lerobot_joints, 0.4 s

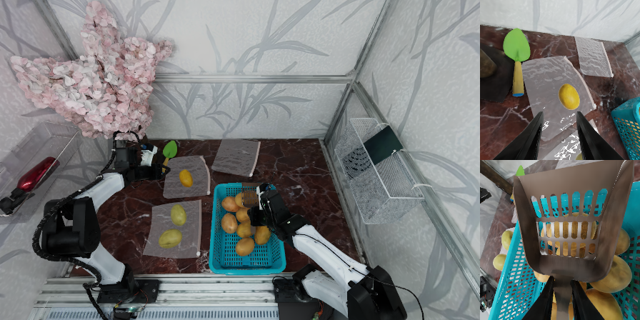R joints 31 61 32 -19 -7 30, 248 -133 115, 52 45 -73, 20 -89 -41, 23. L joints 4 98 64 -15 29 1, 441 251 131, 61 -45 -66, -27 -89 36, 46. Camera -121 -78 894, 63 -1 -78, 0 -100 1
{"right_j1.pos": 30.8, "right_j2.pos": 60.6, "right_j3.pos": 32.5, "right_j4.pos": -19.1, "right_j5.pos": -7.1, "right_j6.pos": 29.5, "right_grip.pos": 24, "left_j1.pos": 3.6, "left_j2.pos": 97.5, "left_j3.pos": 63.6, "left_j4.pos": -14.9, "left_j5.pos": 28.8, "left_j6.pos": 0.7, "left_grip.pos": 49}

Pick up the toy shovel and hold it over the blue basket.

{"right_j1.pos": 32.0, "right_j2.pos": 61.0, "right_j3.pos": 25.7, "right_j4.pos": -9.5, "right_j5.pos": -2.3, "right_j6.pos": 30.0, "right_grip.pos": 13, "left_j1.pos": 2.1, "left_j2.pos": 102.2, "left_j3.pos": 63.7, "left_j4.pos": -6.4, "left_j5.pos": 11.4, "left_j6.pos": 6.6, "left_grip.pos": 48}
